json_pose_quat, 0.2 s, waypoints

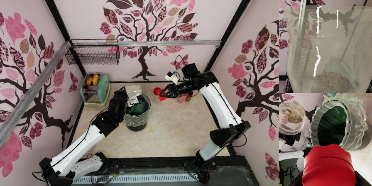R 295 -75 350, 5 82 -57, 43 -54 -73, 66. L 315 145 352, 96 -13 -23, -26 -28 -93, 73. Camera -131 73 881, 65 -1 -76, -2 -100 0
{"right": {"position": [0.295, -0.075, 0.350], "rotation": [0.445, -0.867, -0.185, -0.125], "gripper": 0.066}, "left": {"position": [0.315, 0.145, 0.352], "rotation": [0.330, -0.603, 0.504, -0.524], "gripper": 0.073}}

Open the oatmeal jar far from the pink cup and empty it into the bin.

{"right": {"position": [0.283, -0.102, 0.306], "rotation": [0.377, -0.895, -0.207, -0.121], "gripper": 0.026}, "left": {"position": [0.311, 0.169, 0.355], "rotation": [0.399, -0.565, 0.570, -0.443], "gripper": 0.033}}
